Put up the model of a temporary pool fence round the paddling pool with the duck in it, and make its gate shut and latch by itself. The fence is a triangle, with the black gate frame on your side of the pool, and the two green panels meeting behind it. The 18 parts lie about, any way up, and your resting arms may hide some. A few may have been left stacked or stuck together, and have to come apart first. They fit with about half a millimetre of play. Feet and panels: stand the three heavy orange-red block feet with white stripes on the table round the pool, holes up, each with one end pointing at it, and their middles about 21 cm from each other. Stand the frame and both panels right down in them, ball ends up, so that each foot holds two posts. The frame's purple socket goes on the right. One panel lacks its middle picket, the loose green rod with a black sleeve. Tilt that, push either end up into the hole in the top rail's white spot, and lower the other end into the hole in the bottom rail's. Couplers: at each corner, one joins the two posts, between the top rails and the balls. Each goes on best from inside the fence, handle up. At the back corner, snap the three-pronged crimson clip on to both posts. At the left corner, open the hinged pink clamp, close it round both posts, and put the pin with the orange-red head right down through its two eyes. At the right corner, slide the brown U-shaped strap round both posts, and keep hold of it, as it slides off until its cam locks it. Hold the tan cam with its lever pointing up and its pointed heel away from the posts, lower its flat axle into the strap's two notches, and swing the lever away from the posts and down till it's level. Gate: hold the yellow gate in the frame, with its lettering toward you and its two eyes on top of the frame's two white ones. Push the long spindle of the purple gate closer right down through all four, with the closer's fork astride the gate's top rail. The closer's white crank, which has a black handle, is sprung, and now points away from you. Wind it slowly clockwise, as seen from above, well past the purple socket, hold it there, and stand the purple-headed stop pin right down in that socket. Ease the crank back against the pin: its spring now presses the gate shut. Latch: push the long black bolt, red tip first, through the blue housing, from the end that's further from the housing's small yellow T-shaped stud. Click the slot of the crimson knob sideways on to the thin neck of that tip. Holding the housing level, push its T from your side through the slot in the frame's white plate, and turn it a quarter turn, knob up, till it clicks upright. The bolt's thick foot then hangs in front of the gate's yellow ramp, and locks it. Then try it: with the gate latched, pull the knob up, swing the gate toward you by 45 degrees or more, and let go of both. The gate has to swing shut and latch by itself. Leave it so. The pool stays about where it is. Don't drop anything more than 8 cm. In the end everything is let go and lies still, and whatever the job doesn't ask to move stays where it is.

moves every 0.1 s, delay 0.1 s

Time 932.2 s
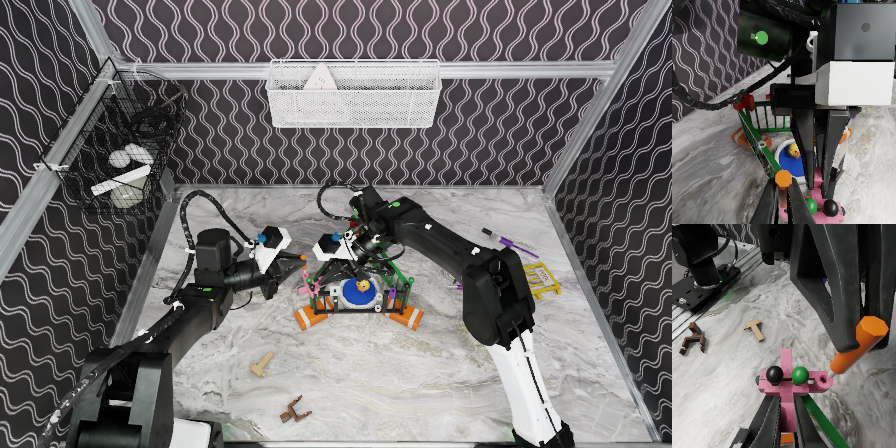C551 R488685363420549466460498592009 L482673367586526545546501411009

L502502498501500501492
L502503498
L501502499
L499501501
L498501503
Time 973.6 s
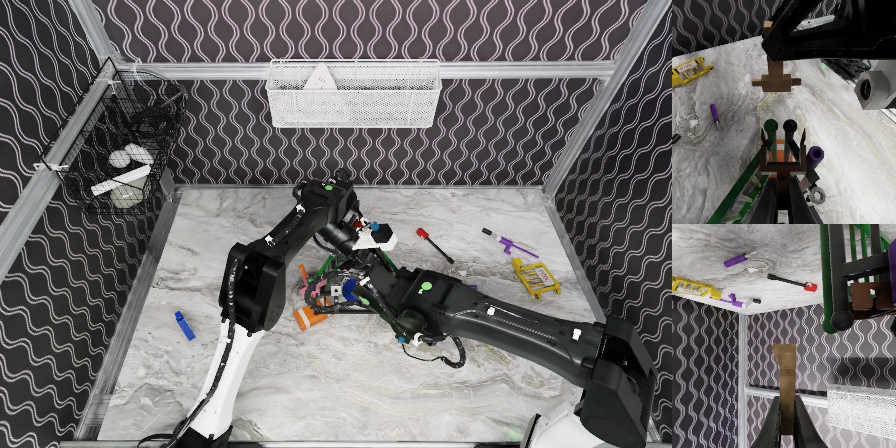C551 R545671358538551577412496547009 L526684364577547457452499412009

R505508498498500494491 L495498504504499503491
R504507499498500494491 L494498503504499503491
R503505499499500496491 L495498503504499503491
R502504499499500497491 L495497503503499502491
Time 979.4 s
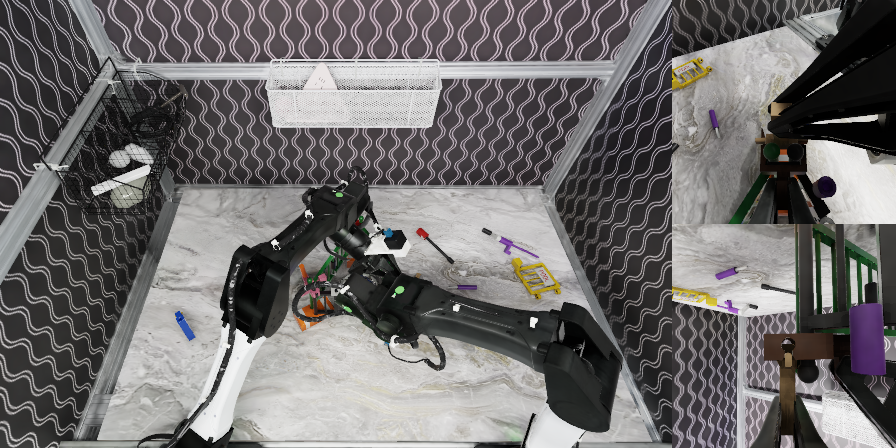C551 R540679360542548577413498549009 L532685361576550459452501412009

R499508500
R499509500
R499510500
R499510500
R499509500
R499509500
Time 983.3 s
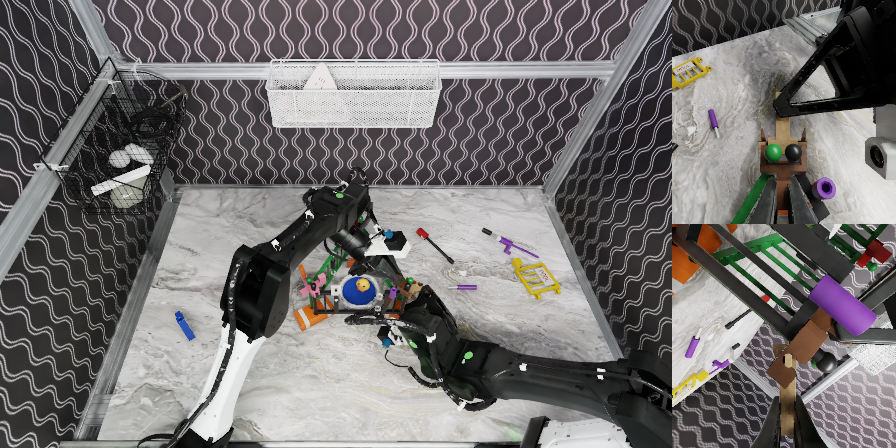C551 R545684357509530595445422530009 L532686361576550459452501412009

R497485501516499528491
R498484501516499528491
R498483501517500528491
R499482501517500529491
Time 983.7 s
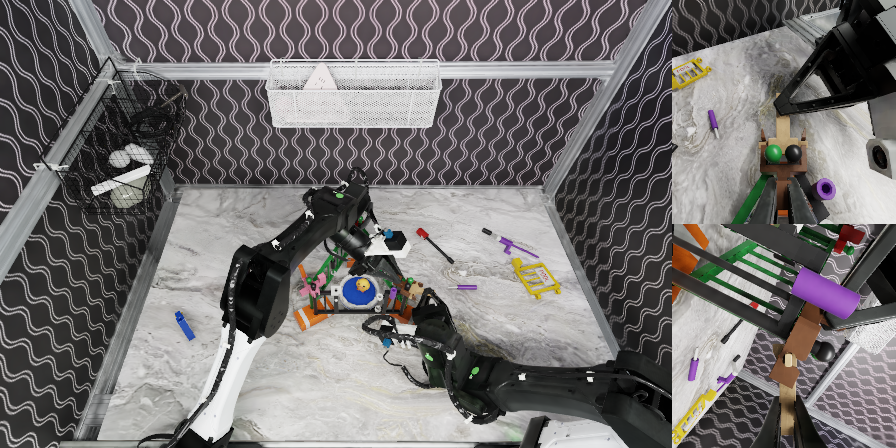C551 R546686356503519598465408519009 L532686361576549458452501412009

R500493500513501524491
R502503499509501518491
R501501499507501513491
R502499500504500508491
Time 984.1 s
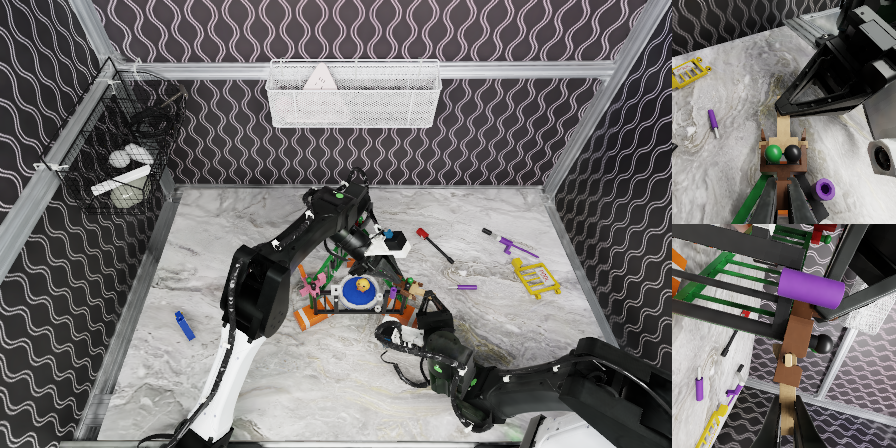C551 R546687356501510600482402510009 L532686361576550459452501412009

R501498500502500503491
R501498500
R500498500
R501498500
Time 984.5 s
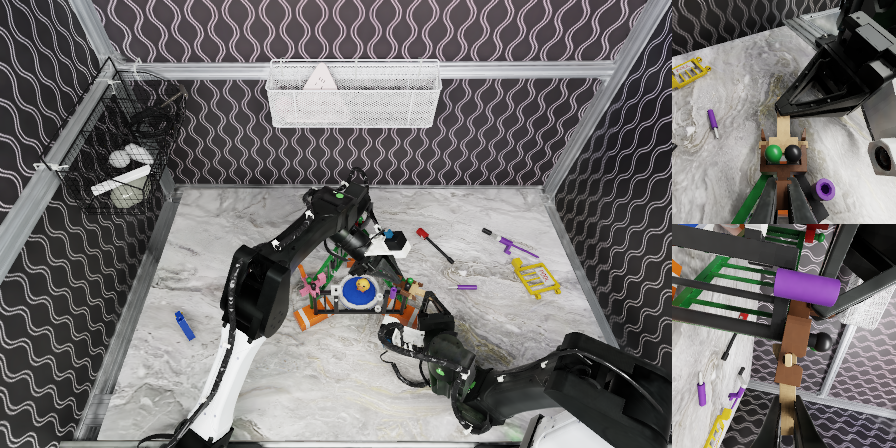C551 R546687356500509600483402509009 L532686361576550458452501412009

R501498500
R500498500
R500498500
R500498500
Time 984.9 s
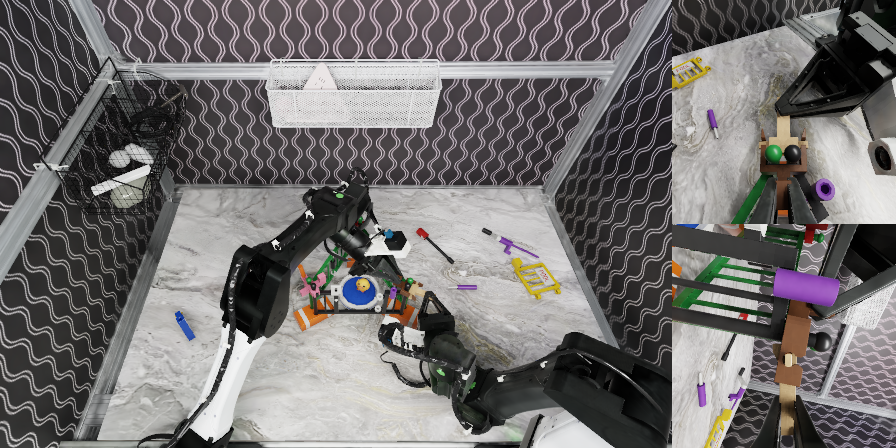C551 R546687356500509600483402508009 L532686361576550458452501412009

R501498500
R501498500
R501498500
R501498500501501501514
R501498500501501501508
R500495501502501502506
R499492501503500504500
R499495501503500504500
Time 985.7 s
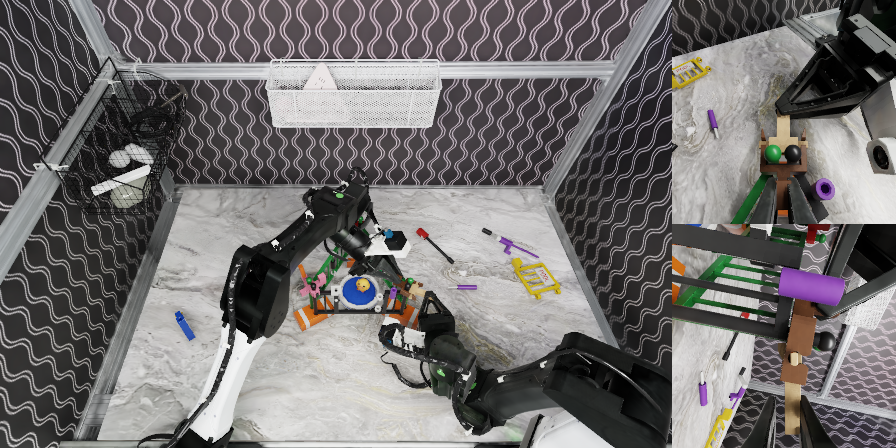C551 R546688356500508600483402508017 L532686361576550458452501412009

R500499501502500504500
R499500501502500504500
R499498501503500505500
R499498501503500505500
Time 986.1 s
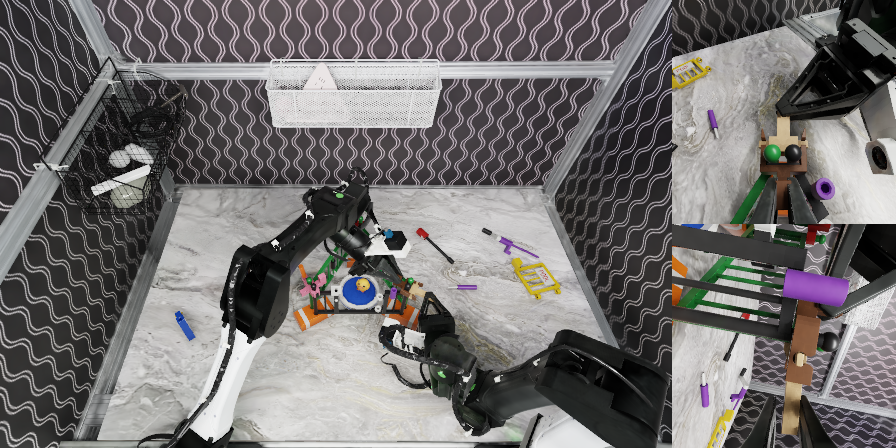C551 R546689356500508600484402508017 L532685361576550459452501412009

R499501501502500504500
R499502501502500503500
R499503501
R500506500499501500500
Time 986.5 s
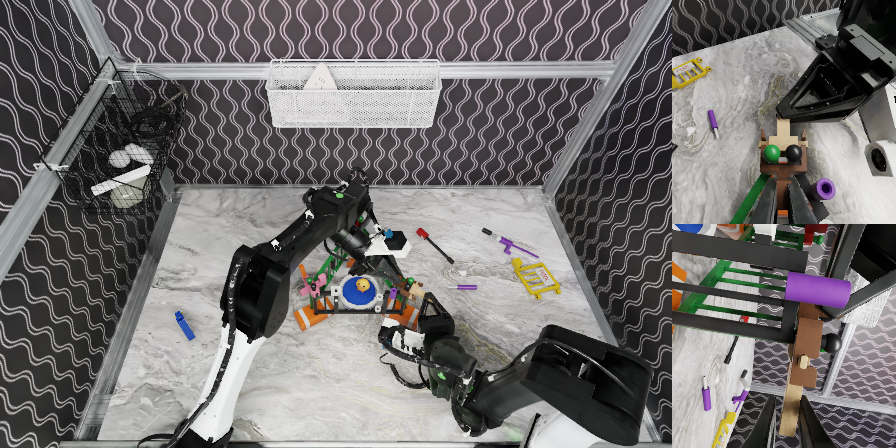C551 R546689356499506600487401506017 L532685361576550459452501412009

R500508500497501497500
R501508500497501497500
R501503501498501498500
R501497501
R500497500
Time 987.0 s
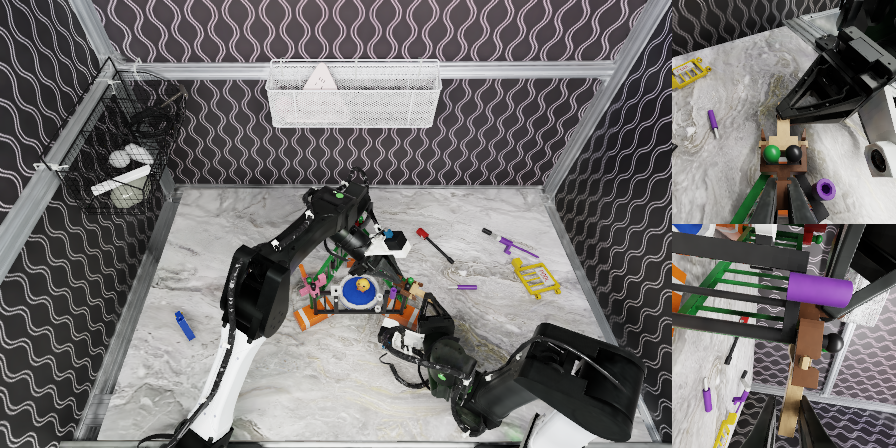C551 R546690356499506600487401506017 L532685361576550458452501412009

R500497500
hold
R500499502
R500499502
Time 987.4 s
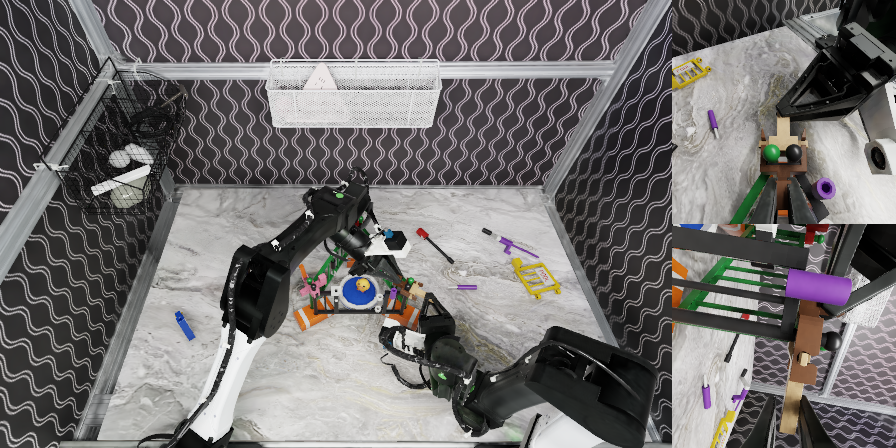C551 R546689356500507600485401507017 L532685361576550458452501412009

R499499502
R499499501
R499498501
hold
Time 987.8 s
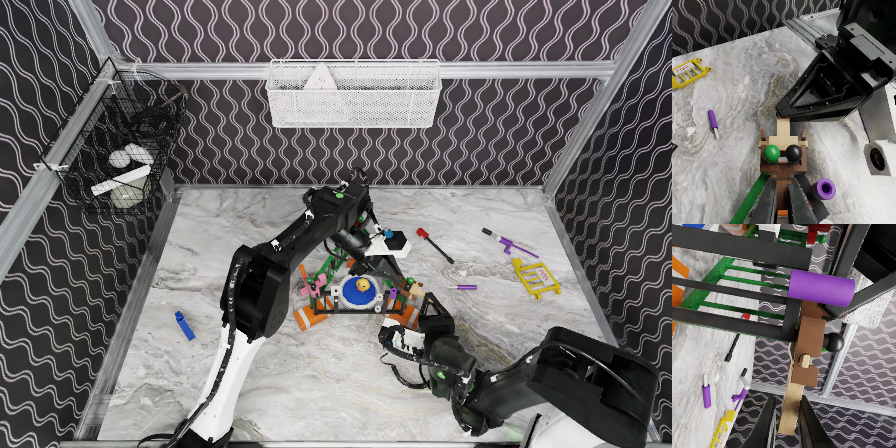C551 R546689356500508600485402508017 L532685361576550458452501412009

hold
hold
hold
hold
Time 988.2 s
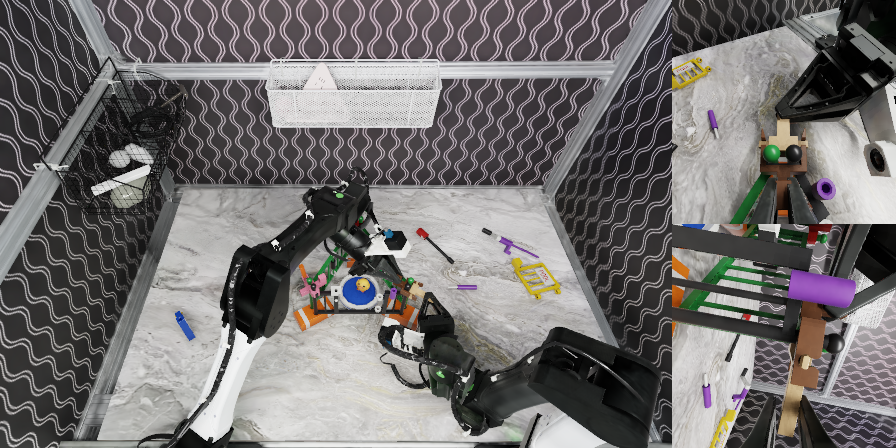C551 R546689356500508600485402508017 L532685361576550458452501412009

L500500500500500501515
L500500500500500501515
L500500500500500501513
L499503499
L499504499
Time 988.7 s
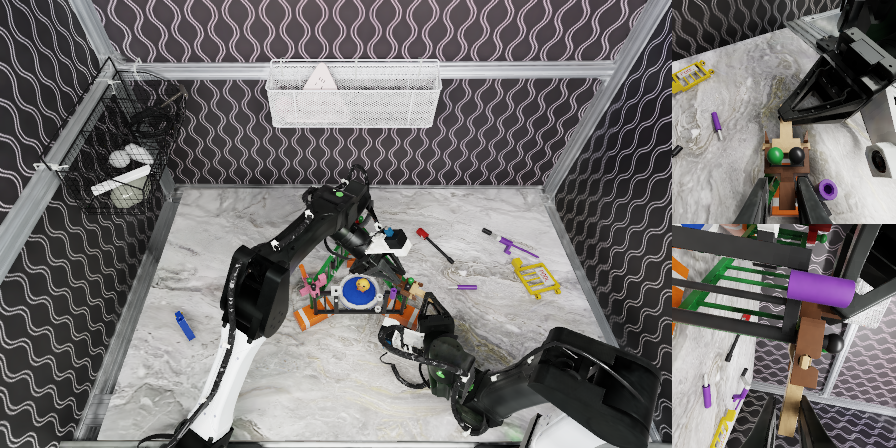C551 R546689356500508600485401508017 L533684362577549459452502412023

L499504499
L499504500
L499504500
L499504501
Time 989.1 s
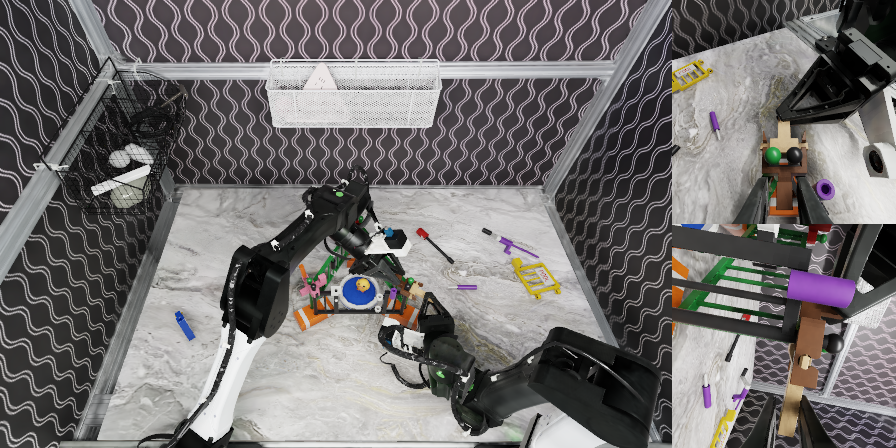C551 R546689356501508600485401508017 L532684361576550459452501412023

L500504501
L500504500
L500503501
L500503501
L499504501
L500503501
L500503501
L500503501
L500503501
L500504500
L500503500
R496522480490494493540 L485497497495501503500
R493544459481489485540 L471491494490502505500
R499545463475488489540 L471487506495501502500
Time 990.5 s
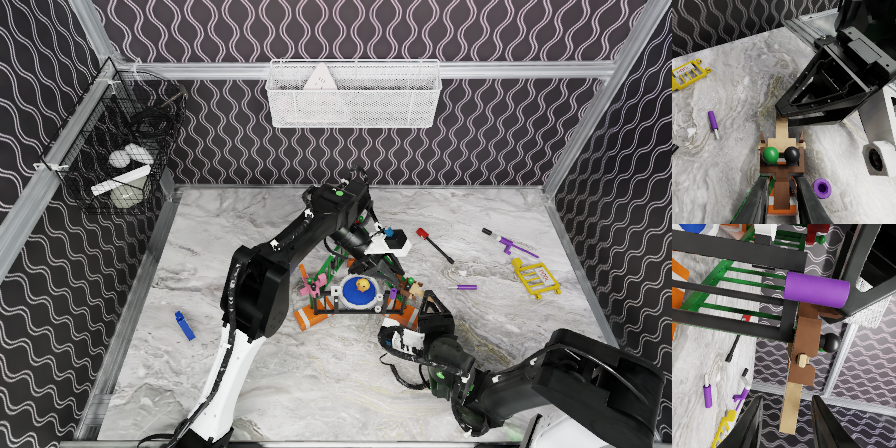C551 R544690352495511599485402510056 L531683360575550457450500413023

R511543478472492494536 L472487521501499499500
R525536492470497501527 L481493517
R524535492467497506509 L489499507
R522516498472499514500 L495504496497501501500
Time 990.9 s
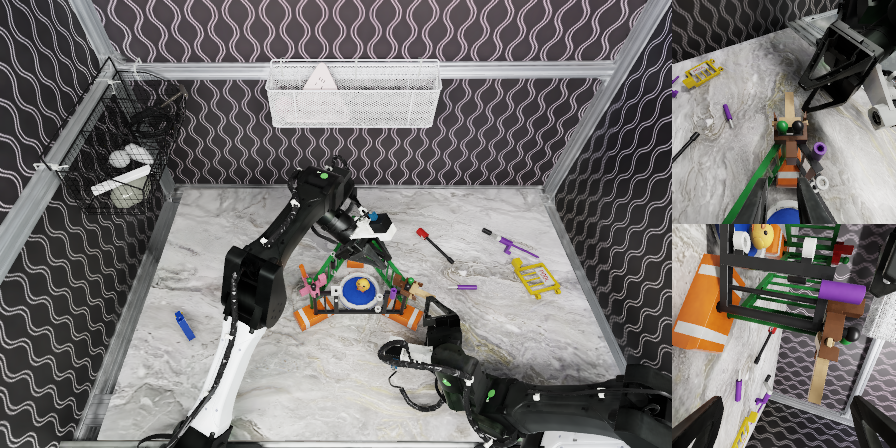C551 R549694349490530595489405529092 L524678367577550460452503412023

R521497505478502521500 L497505496497501501500
R533488524483511521500 L499504497
R543486540485518519500 L499504497
R551495548485521516500 L499504498
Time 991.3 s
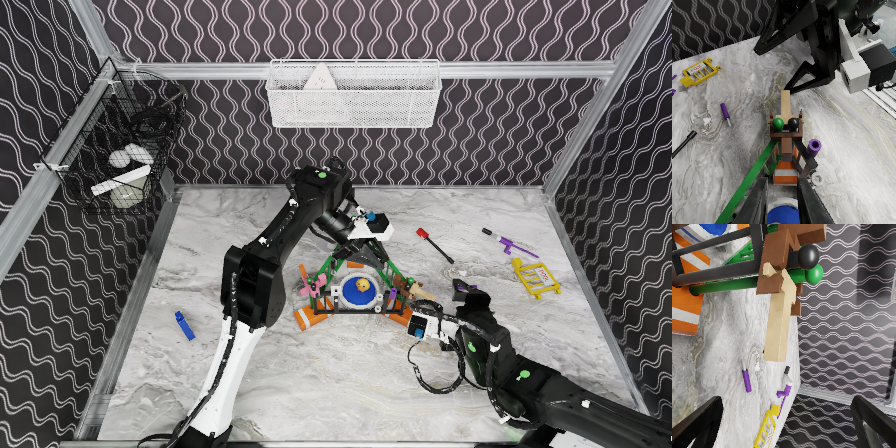C551 R560686356494537593515408537092 L524679367576550459452502413023

R552502547485520515500 L499502499
R554512538484518515500
R554512533485516517500
R551525521479514522500
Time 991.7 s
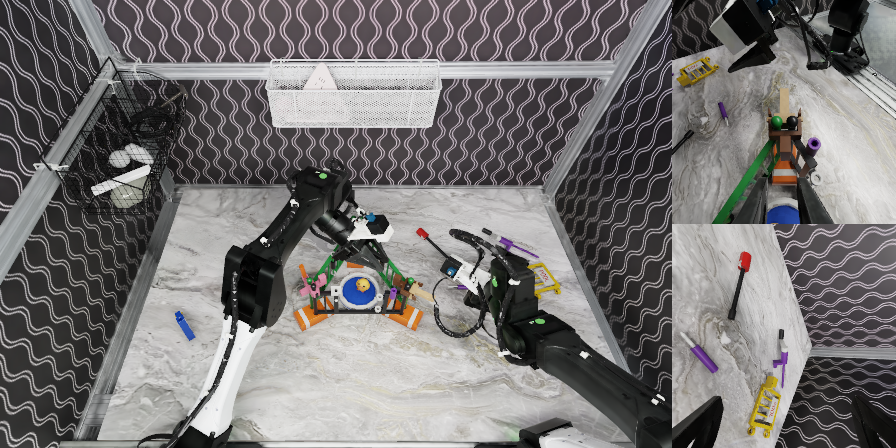C551 R582682372516547587539416538092 L524679367576550458451502413023

R546539510473511527500
R540549501468510535500
R536554496465511542500
R528551491466512548500
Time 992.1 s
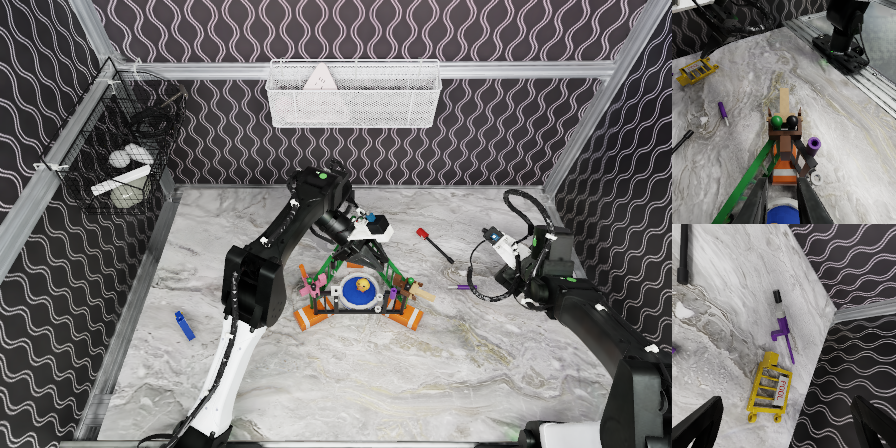C551 R607690381517570570570442541092 L524680367576550458451501413023

R521547486468514552500
R532537495479516544500
R547528507488518534500
R526535506490512525500
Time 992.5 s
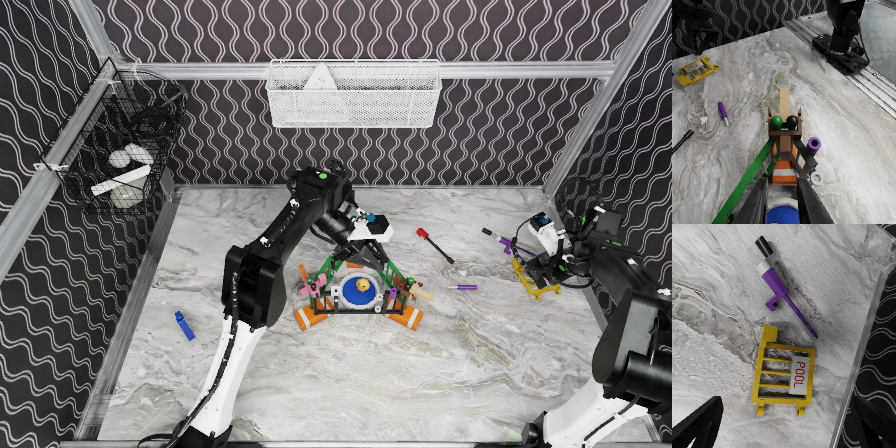C551 R623698383502584554592477533092 L524680367576550458451501413023

R499545501489504520500
R477540494489498516500
R475528494492496512500
R481514494495497509500
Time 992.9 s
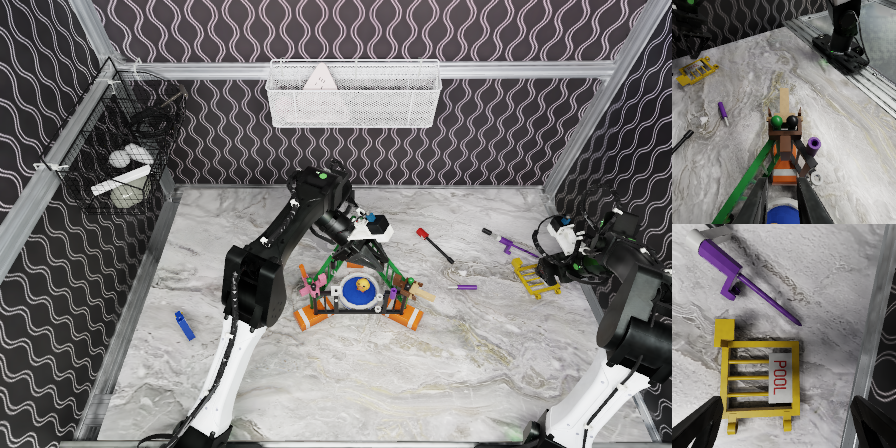C551 R631708385495587549597492524092 L524680367576550458451501413023

R484510494496498508500
R485510494496497508500
R485510494496497507500
R487510494496497506500
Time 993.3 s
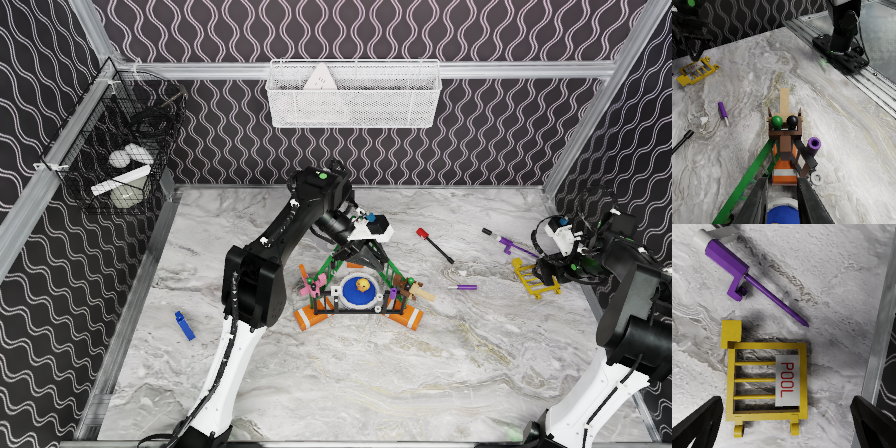C551 R630708385493587549597494524092 L524680367576550458451502413023

R490509495496498504500
R494507496497499503500
R497503497
R500501499
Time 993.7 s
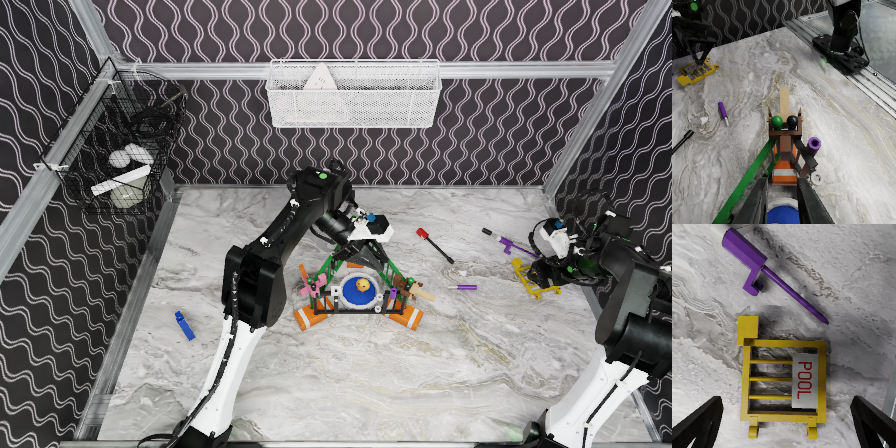C551 R627710384488588546597499526092 L524680367576550458451502413023

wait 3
R501507505501501499500
R500513509501503499500
R500514509501503499500
R500513508
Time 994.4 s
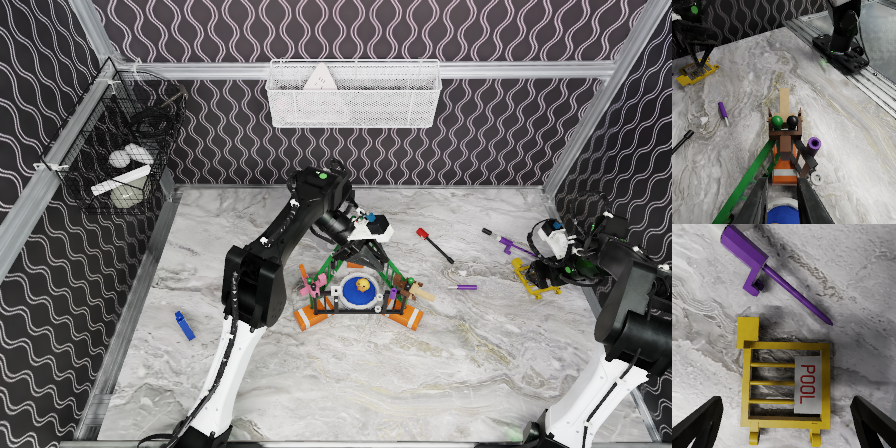C551 R626713385487588545597501526092 L524680367576550458451502413023

R502511506
R503512507501502498500
R503513507
R502511505
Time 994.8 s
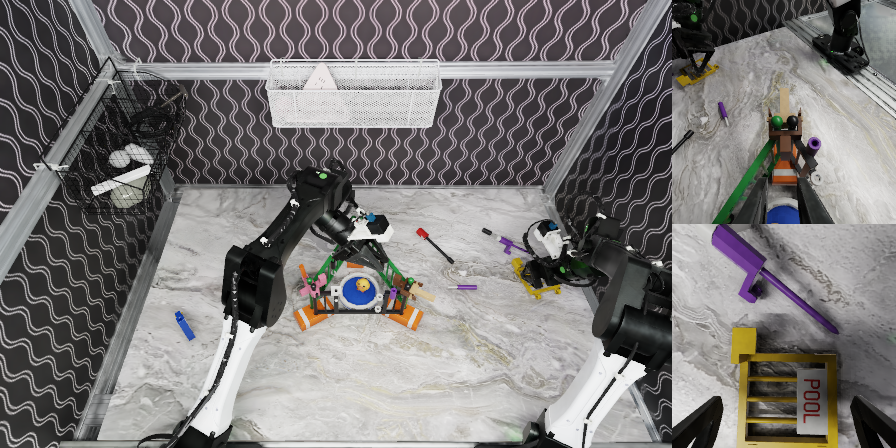C551 R625715387487588546597501525092 L524680367576550458451502413023

R502509504
R502508504
R502511503
R501513502499502498500
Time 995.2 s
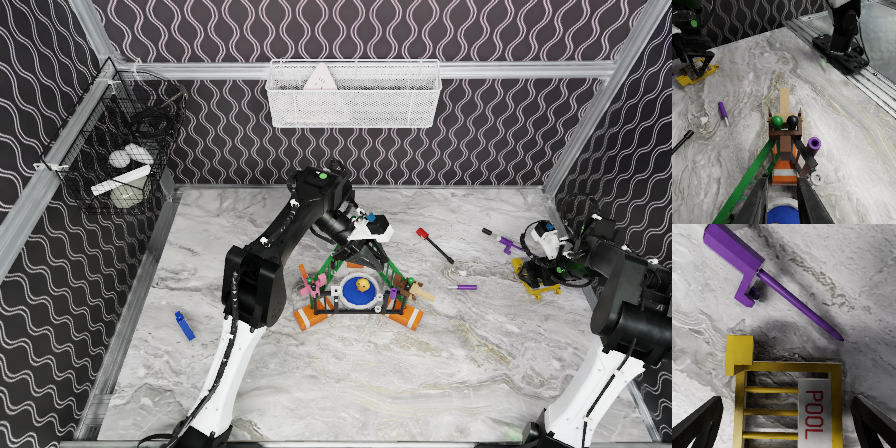C551 R625717388487588547597501525092 L524680367576550458451502413023

R502511501
R503507500
R504504500
R504502500
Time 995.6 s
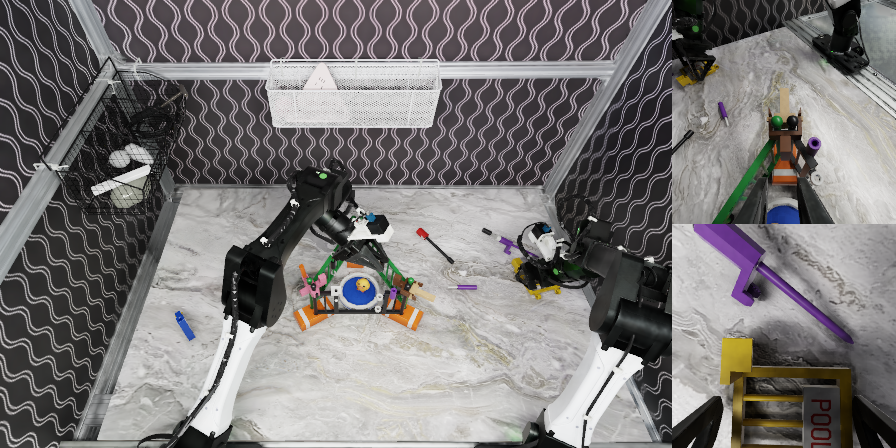C551 R624720388487588546597501525092 L524680367576550458451502413023

R504503500
R503503500
R503503500
R502502499
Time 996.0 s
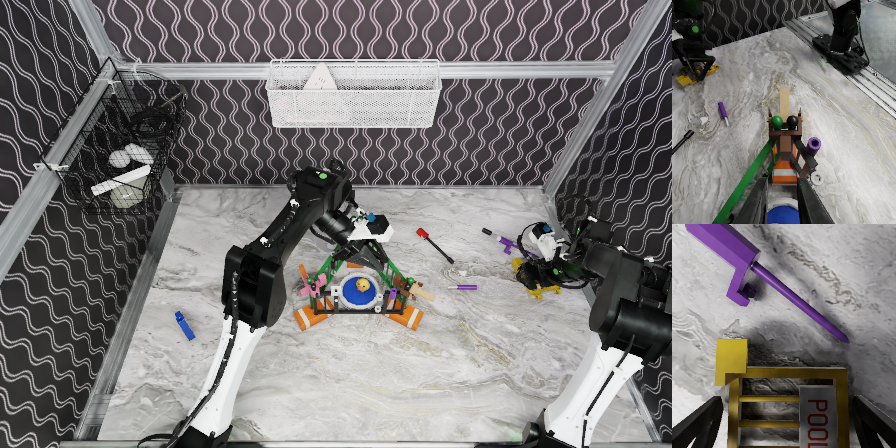C551 R625720388489588546597500524092 L524679367576550458451502413023

hold
hold
hold
R500499500500499500479
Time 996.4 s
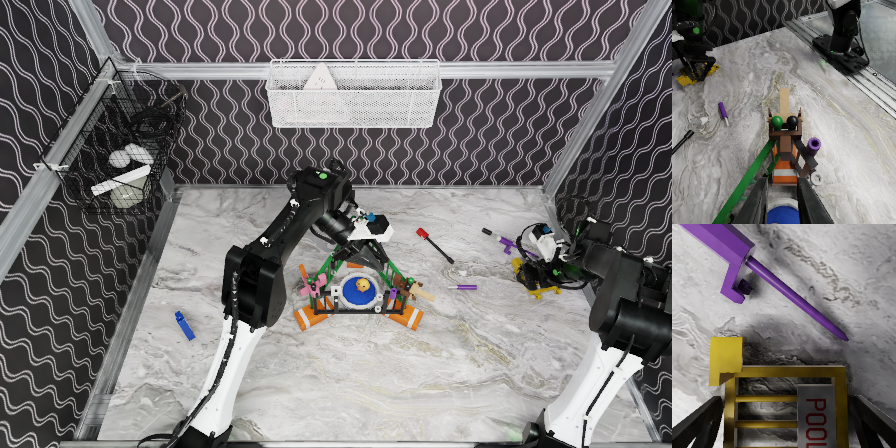C551 R625720388490588546597499524092 L524679367576550458451502413023

R499499500500499501479
R499499500500499501489
R499500500500500501491
R499500500500500501491
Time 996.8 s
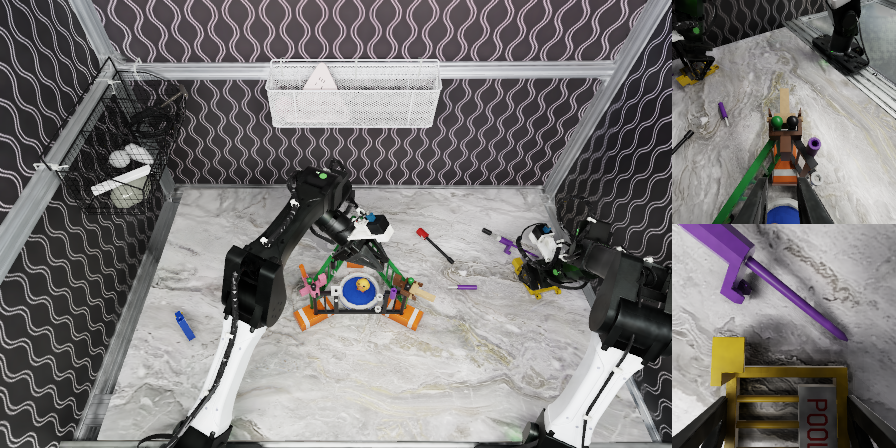C551 R625720388490588546597499524081 L524679367576550458451502413023

R500500500500500501491
R500499500
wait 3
R495493493496499503490
R490487486493499505490
R485470495498495505490
R482453505504492503490
R459442515511484503490
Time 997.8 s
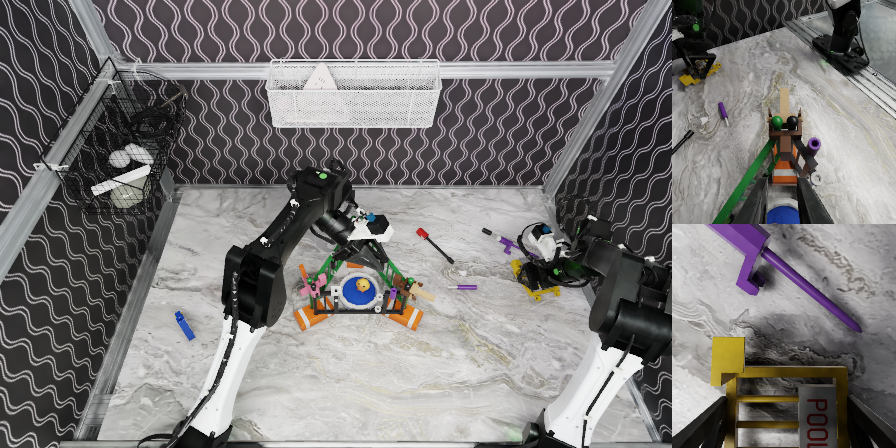C551 R622718386484590540597506525081 L524679367576550458451502413023

R438435521515477502490
R419438517516472503490
R414443511515471504490
R418447502515471504490
